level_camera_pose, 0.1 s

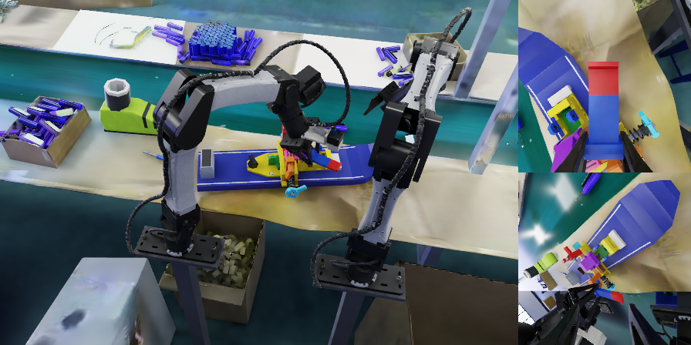R 279 742 836, -46 85 28, 61 52 -60, 51. L 133 837 809, 42 90 -10, -50 14 -85, 34. Camera 970, 0 74 67, 100 0 0
R570685459454585528561552440051 L533709452542590490450514415034

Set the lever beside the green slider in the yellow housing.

R550681461445582515531537412052 L526701458564577499474521406000
